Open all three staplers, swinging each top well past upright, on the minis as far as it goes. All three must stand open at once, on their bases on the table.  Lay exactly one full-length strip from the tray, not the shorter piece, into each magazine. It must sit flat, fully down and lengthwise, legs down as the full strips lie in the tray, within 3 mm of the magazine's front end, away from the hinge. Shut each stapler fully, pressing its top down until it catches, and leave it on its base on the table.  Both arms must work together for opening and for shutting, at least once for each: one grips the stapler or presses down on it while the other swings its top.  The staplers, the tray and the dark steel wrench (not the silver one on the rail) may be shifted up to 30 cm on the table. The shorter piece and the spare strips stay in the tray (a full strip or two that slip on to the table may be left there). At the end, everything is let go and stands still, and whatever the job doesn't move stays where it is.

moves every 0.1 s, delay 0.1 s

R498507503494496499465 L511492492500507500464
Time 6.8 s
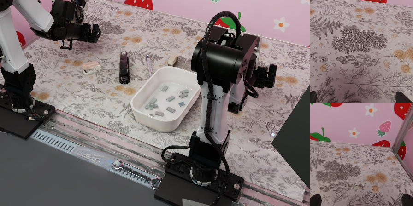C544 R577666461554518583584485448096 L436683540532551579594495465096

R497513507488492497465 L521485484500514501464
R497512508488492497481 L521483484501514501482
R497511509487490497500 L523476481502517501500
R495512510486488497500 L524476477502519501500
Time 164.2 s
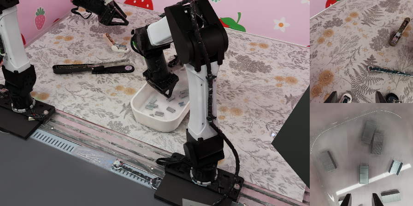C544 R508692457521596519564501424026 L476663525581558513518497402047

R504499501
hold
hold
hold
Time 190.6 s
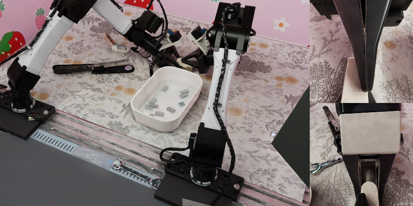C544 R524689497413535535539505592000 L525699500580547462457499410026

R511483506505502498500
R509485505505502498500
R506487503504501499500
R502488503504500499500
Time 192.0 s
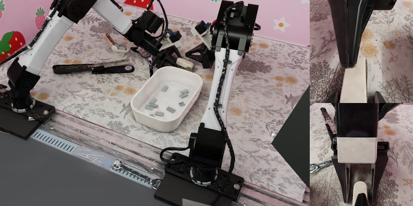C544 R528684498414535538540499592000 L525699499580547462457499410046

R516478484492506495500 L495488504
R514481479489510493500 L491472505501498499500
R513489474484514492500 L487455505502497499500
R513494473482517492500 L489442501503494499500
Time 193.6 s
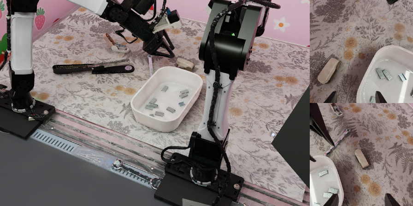C544 R543657477454565561581502559056 L515671482575566493497493400047

R517503487496518497500 L509494468497482499477
R517503491498517497500 L509494469497480498477
R515507493497514498500 L508494475498480498488
R512509497497511499500 L508498477500477498500
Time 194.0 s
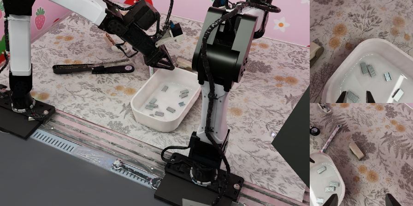C544 R545655471466568565589501546057 L514676469569572502513491401024

R510509501498507499500 L508502477502474498500
R508511502498505500500 L507500487502479497500
R507510502499504500500 L509511490504479498500
R506510502499503500500 L511520496505479499500
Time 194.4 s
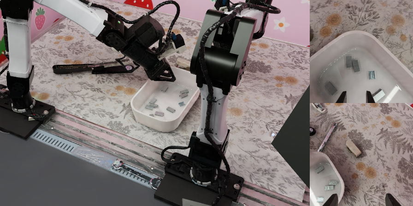C544 R547655471469569566591501541057 L513678459565574516530494405024

R506510502499503499500 L512520498506481499500
R505508502 L516515501504487496500
R504506503 L520506507503491493500
R502504502 L523504511501493491500
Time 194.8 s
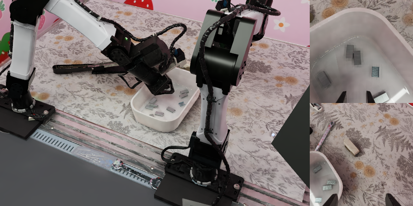C544 R548657471471569566592501539057 L512688457557577529543502410024

R501504501 L524503510501495491500
R500504500 L524500508500497491500
R500504500 L523498507500498491500
R500503500 L523497506500498491500
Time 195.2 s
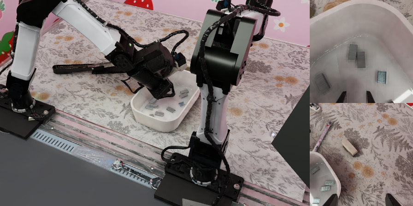C544 R548657471472569566592500539057 L513692458555577532546503412024

L523497506500499491500
L523498506500499491500
L522498506500499491500
L521496505500499491500
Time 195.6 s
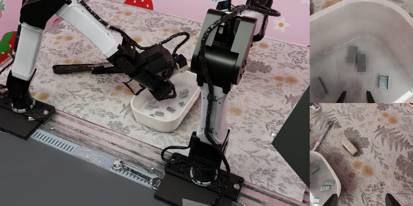C544 R548658471472570566592501539057 L514694459556577532547503412024

L520494504500500492500
L518492503500500492500
L518493503500500493500
L517493503500500493500
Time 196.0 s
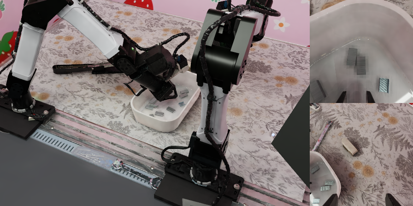C544 R548658471472570566592501539057 L515695459556576532547502412024

L517493503500500493500
L515493503500500493500
L512493501500500495500
L508495500500500497500
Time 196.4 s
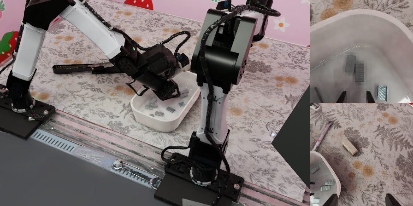C544 R548658471472570566592501539057 L517694460559574533548500412024

L505497499
hold
L498502499
L498502500
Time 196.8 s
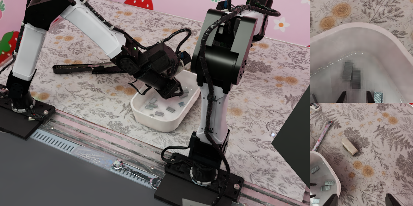C544 R548658471472570566592501539057 L519693460561572532548499412024

L498502499
L498502499
L498502499
L498502500
L498502500
L498502500
L498502500
L498502500
L498502500
L498502500
L498502500
L498502500
L501507501
L503513502
L504516503
L507514504
L509506505500500496500
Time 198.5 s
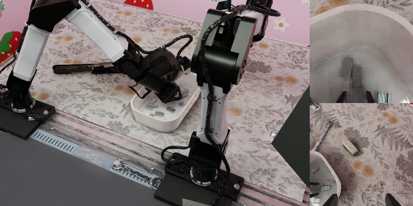C544 R548658471472570566592501539057 L519698460558574533548501412024

L510502505500499495500
L508501504500499497500
L506501502
L504501502
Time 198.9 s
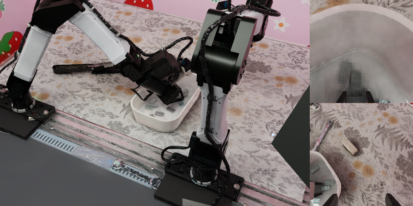C544 R548658471472570566592501539057 L520699461560573533548500412024

L503501502
L503501502
L503501502
L502501501499500499495
L501501501499500499495
L500501500499500500495
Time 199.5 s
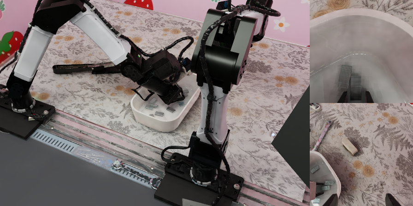C544 R548658471472570566592501539057 L521699462561572534549500413021

L500501499499501500495
L500501498499501500495
L500501498499501500495
L499501497499501500495
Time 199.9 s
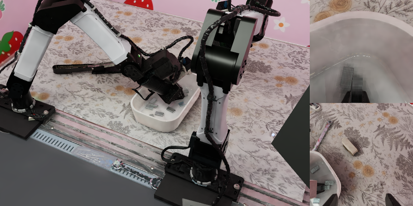C544 R548658471472570566592501539057 L521699462561572534549500413014

L499501498499501500495
L499501498499501500495
L499501498
L498501499
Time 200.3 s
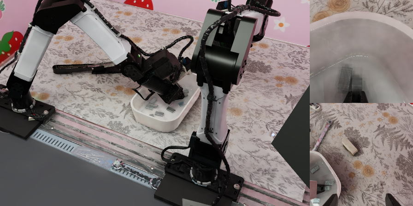C544 R548658471472570566592501539057 L522699462561572533549499413011

L501488499500500498508
L503476500500500495500
L503476500500500495500
L503477500500500496500
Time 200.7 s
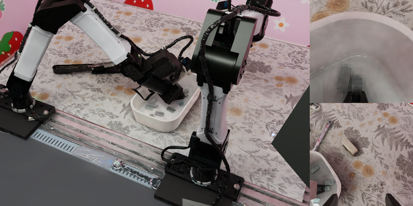C544 R548658471472570566592501539057 L522699462562572532548498412012

L503477501501499495500
L504477501501499495500
L504477501501499495500
L504477502501499495500
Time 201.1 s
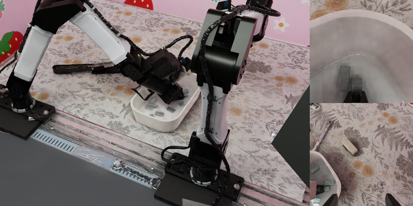C544 R548658471472570566592501539057 L522699461562572532548498412012

L504479501501499496500
L502486501501499497500
L501495501
hold
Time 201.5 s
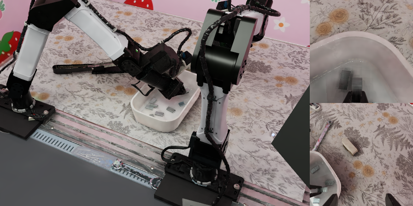C544 R548658471472570566592501539057 L523693461565569532548496412012

hold
hold
hold
hold
